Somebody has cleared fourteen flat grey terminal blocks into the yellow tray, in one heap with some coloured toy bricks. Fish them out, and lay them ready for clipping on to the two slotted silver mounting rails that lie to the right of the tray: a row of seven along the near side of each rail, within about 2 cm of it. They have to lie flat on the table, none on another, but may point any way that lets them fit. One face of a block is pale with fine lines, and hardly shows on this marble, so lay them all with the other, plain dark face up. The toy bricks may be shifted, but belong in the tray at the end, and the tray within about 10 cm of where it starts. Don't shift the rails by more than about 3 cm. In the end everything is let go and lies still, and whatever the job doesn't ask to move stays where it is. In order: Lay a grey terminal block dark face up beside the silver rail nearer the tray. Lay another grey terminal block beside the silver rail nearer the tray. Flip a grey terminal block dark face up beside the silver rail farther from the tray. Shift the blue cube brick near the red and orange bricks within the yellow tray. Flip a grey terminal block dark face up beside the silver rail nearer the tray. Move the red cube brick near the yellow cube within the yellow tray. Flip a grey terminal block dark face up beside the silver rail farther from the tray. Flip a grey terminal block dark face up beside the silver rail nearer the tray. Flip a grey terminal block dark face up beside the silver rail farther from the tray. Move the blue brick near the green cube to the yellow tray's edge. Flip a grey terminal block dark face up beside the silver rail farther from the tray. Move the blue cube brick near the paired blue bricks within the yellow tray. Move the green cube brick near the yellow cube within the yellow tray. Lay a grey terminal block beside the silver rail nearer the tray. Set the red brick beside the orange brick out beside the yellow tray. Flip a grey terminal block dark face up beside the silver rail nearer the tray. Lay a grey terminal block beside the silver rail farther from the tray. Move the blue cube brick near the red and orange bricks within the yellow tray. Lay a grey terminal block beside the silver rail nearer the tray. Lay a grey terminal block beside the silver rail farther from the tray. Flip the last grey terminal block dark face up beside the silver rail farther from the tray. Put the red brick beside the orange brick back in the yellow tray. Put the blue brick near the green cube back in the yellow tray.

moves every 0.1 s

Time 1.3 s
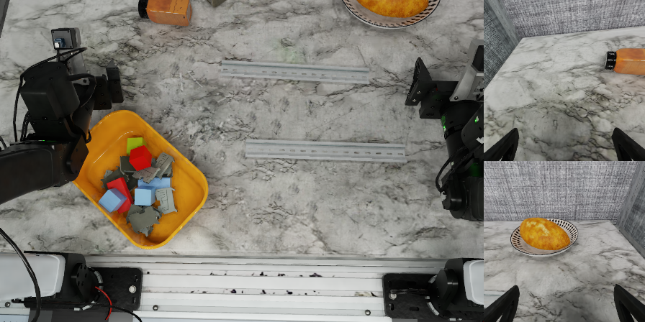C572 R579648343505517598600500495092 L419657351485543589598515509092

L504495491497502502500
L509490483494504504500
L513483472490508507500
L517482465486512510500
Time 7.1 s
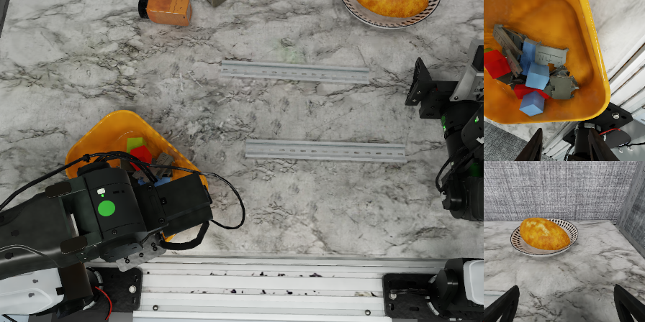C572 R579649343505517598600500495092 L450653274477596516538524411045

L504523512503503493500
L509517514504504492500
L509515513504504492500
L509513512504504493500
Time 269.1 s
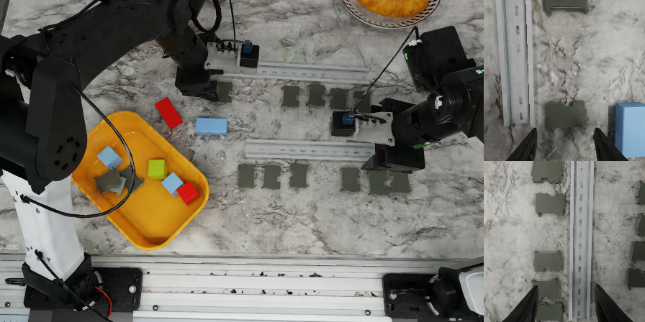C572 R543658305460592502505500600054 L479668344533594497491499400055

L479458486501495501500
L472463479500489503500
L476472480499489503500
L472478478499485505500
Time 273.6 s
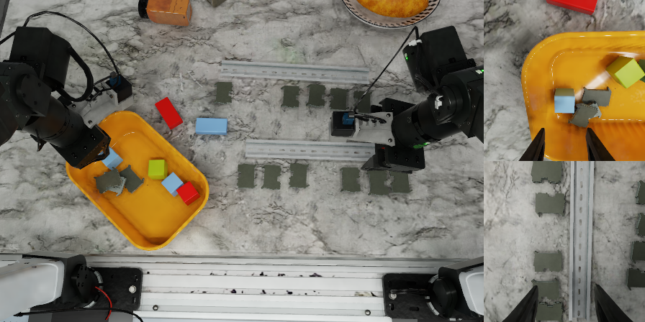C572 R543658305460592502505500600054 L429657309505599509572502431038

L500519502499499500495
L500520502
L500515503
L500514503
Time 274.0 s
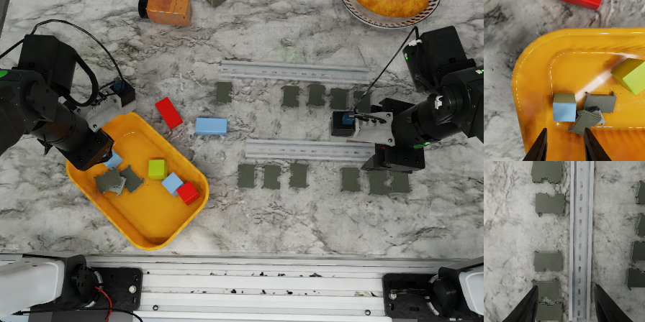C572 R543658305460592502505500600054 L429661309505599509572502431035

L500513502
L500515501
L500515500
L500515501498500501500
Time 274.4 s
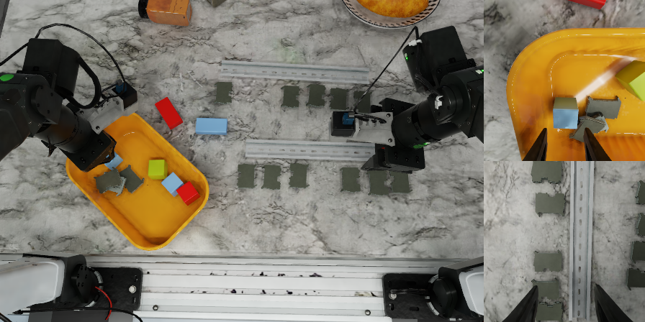C572 R543658305460592502505500600054 L429664309505599509573502431035

L501512501
L500510501
L501507500
L501507499
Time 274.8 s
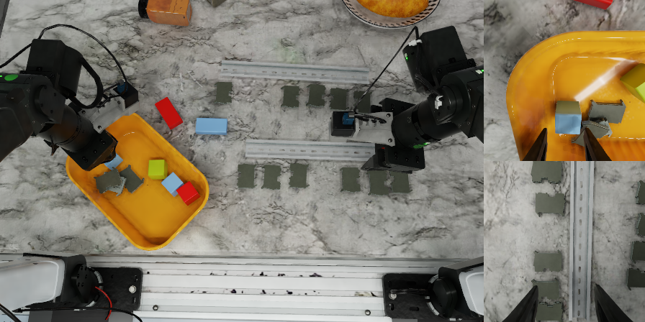C572 R543658305460592502505500600054 L429665310505599509573503432035

L501506498
L501507497
L501505497
L500503499
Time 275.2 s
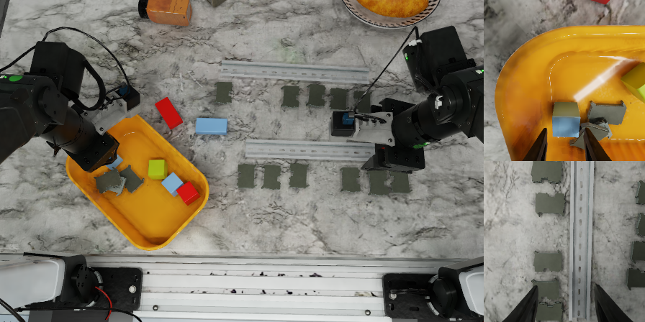C572 R543658305460592502505500600054 L430666310504600507573502431035

hold
L500504501
L500506501
L500508501
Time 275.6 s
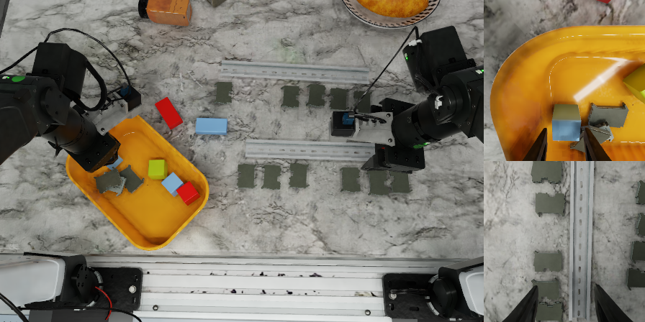C572 R543658305460592502505500600054 L430667310504600507573502431035

L500509501
L501509502
L501507502
L500504502
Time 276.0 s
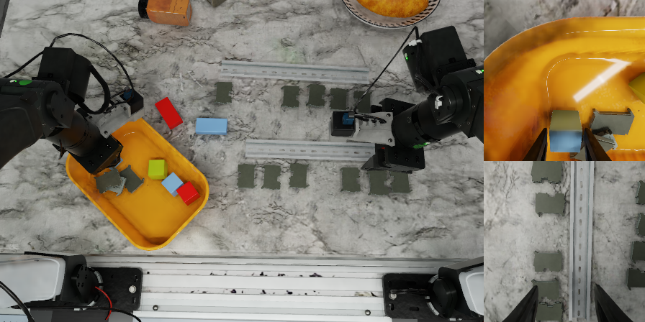C572 R543658305460592502505500600054 L430670310504600507572502431035

L500502501
hold
hold
hold
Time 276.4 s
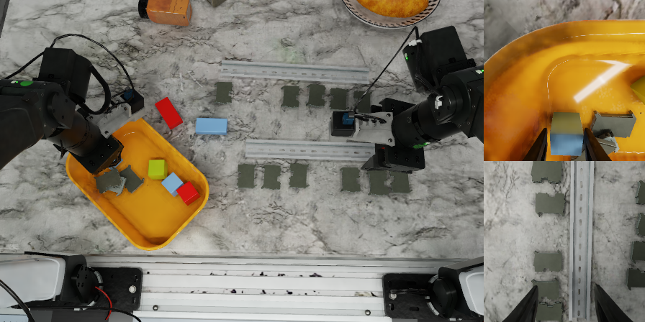C572 R543658305460592502505500600054 L430671310504600507572502431035

hold
L500499500500500500484
L500499500500500500484
L500499500500500500491
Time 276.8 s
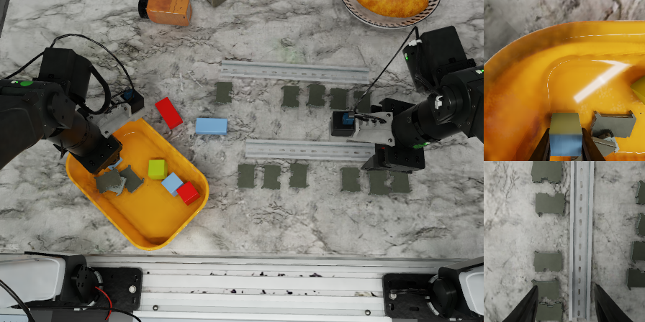C572 R543658305460592502505500600054 L430671310504600507572502431028

L500500500500500500491
L500500500500500500491
hold
L500492500
L501485499
L506472504
L511460509502500499490
L523468516503500498490
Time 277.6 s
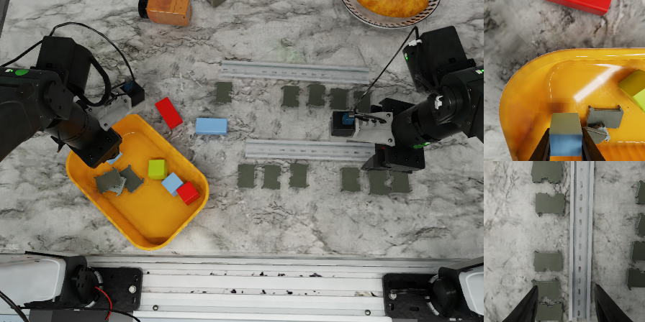C572 R543658305460592502505500600054 L432664312504600508572503431028

L531483517
L527496510
L518510508498498498490
L510516508500497498490
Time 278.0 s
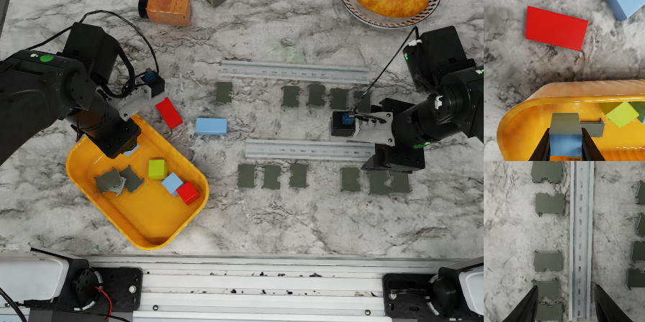C572 R543658305460592502505500600054 L440664314505600507571501429028

L508518509502497498490
L508521508502498498490
L508516508502499498490
L507512508502500498490
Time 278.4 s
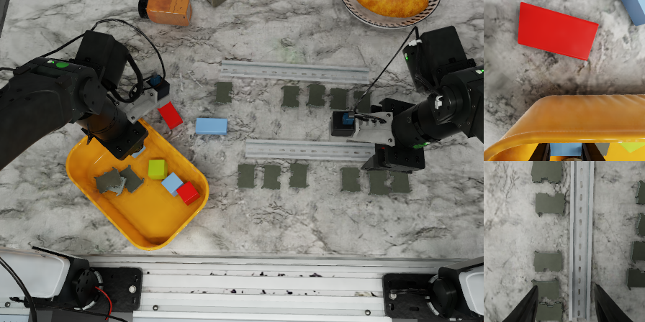C572 R543658305460592502505500600054 L441669316505600507572501431028

L505506507502500498490
L504503505
L504502503501500498514
L503502502500500498511
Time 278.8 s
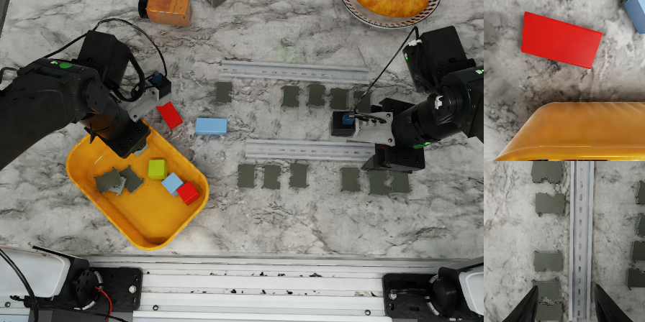C572 R543658305460592502505500600054 L442670317506599509572502431035

L503502501500500498508
L503502500
L502501500
hold
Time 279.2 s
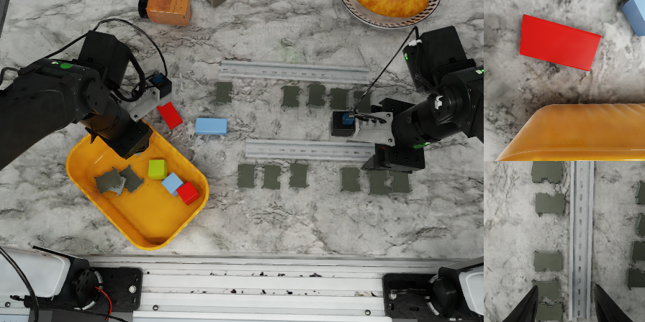C572 R543658305460592502505500600054 L442670317507599509572501431039

L501497500
L500493500
L499486499
L498479499
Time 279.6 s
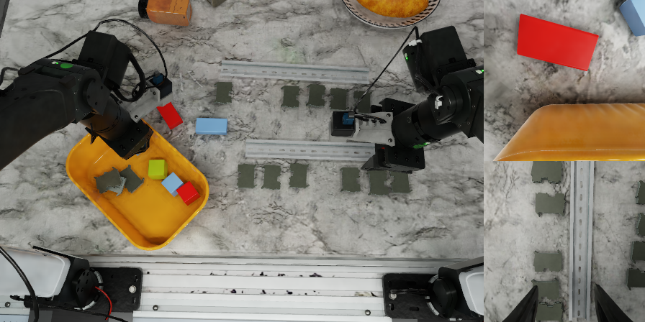C572 R543658305460592502505500600054 L442670316507599508572500431039

L496472496
L495468494
L491468485500505504505
L487471479498510508505
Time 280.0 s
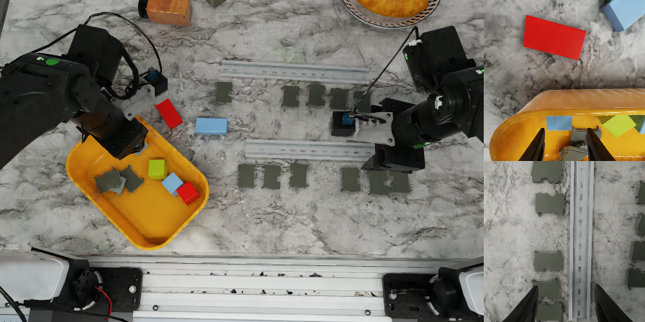C572 R543658305460592502505500600054 L442664314507599508571501430042

L483474474496515513500
L480476472495518516500
L480477471494520517500
L479478472495520517500
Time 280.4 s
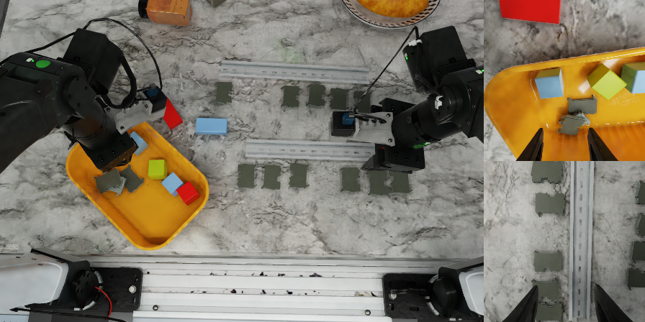C572 R543658305460592502505500600054 L438659307496600503560504420043

L482481479496515514500
L483482481497514513500
L484484483497513512500
L486484484498512511500
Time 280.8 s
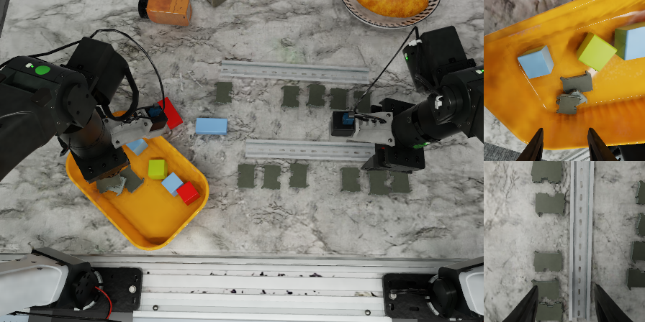C572 R543658305460592502505500600054 L434656301486599500548507413043

L486485486498511510500
L489487490499508508500
L490493493499505506500
L492497495500504504500
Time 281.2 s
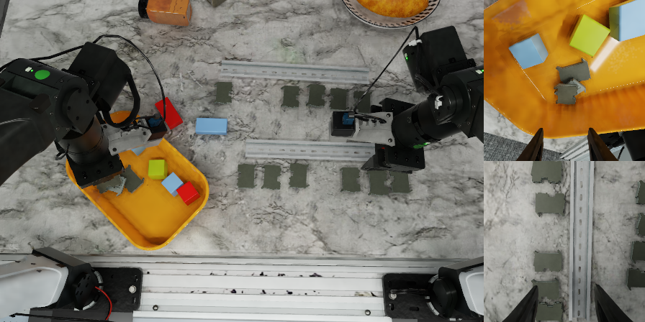C572 R543658305460592502505500600054 L433655299481598500543508410043

L494500496500503503500
L494503496500502503500
L495503498501502503500
L495501500501502502500
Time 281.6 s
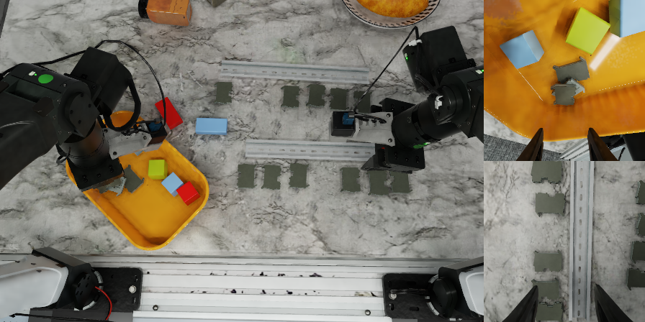C572 R543658305460592502505500600054 L432656298480598499542507410043

L496499500501502502500
L496497500501502502500
L496497499501502502500
L495497499501502502500
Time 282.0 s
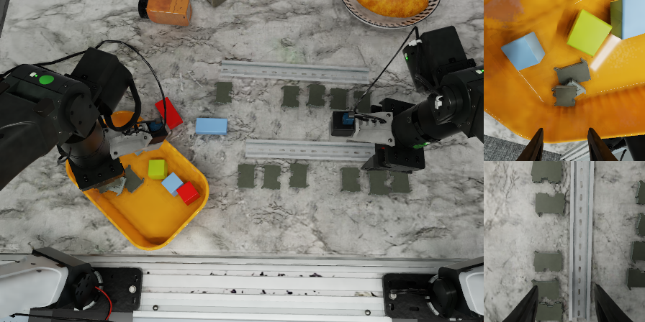C572 R543658305460592502505500600054 L432657298481598499542508409043

L495497499501502503500
L496497499
L497497499
L498498498
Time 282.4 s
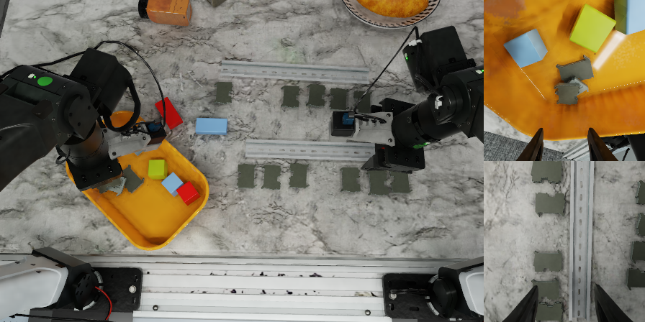C572 R543658305460592502505500600054 L431656299479598501540510409043

L499499498
L499499498
L500500498
hold
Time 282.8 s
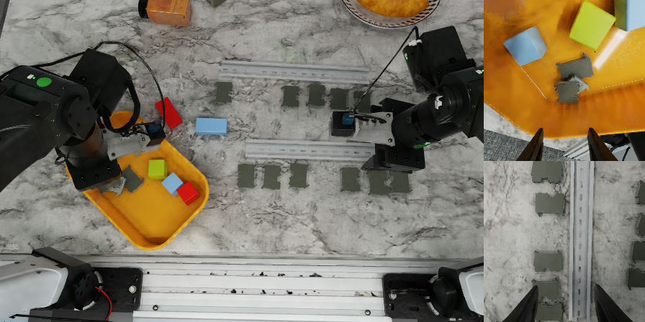C572 R543658305460592502505500600054 L431656298478598501540510409043

hold
hold
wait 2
L499513501499500499500
L499523501
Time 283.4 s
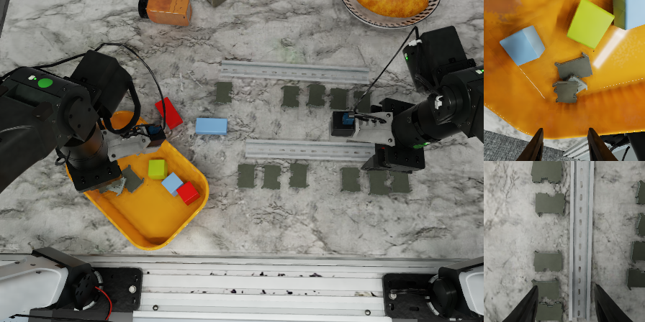C572 R543658305460592502505500600054 L431657297478597500539509409043

L499528502498501499500
L501526506
L501522509
L500519509503500497500
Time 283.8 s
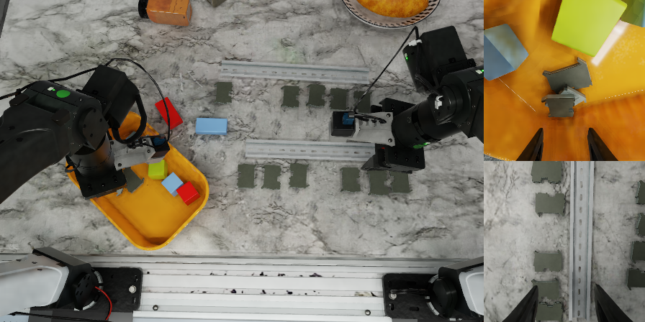C572 R543658305460592502505500600054 L430665296477597497538507408043

L500516508502499498500
L500512508502499498500
L500511508
L499511506
